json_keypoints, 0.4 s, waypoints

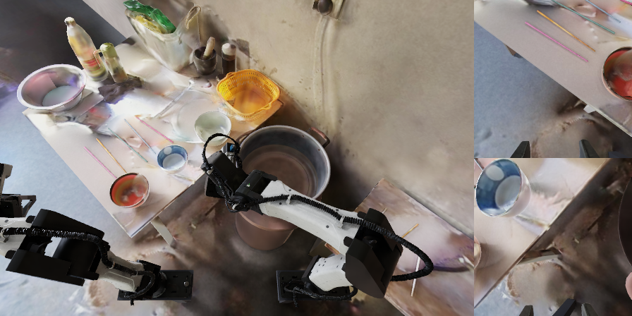R 256 60 166, 50 36 -79, 5 -92 -38, 33. L 165 522 252, 70 -5 -71, -8 -100 -1, 34. Camera -90 10 877, 52 -1 -86, 0 -100 2
{"right": {"points": [196.6, 16.8, 260.5, 254.7, 84.1, 175.7, 257.6, 35.1, 155.4]}, "left": {"points": [81.5, 528.0, 338.0, 163.1, 495.3, 252.0, 167.5, 549.2, 252.7]}}

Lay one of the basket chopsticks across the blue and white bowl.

{"right": {"points": [162.6, -121.9, 256.5, 234.0, -67.5, 172.4, 226.4, -117.0, 151.3]}, "left": {"points": [81.6, 528.1, 337.9, 163.2, 495.1, 251.9, 167.6, 549.4, 252.5]}}
